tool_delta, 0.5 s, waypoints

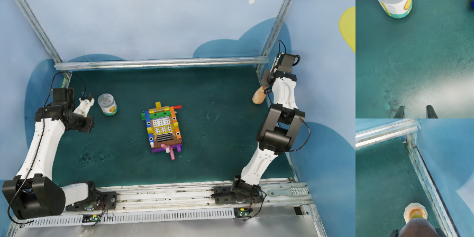R 436 744 690, 22 71 67, 95 -1 -30, 34. L -362 758 452, 9 91 41, 98 0 -21, 20. Camera 946, 0 84 54, 100 0 0

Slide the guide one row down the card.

R499498517501480501489 L500500500500500500499
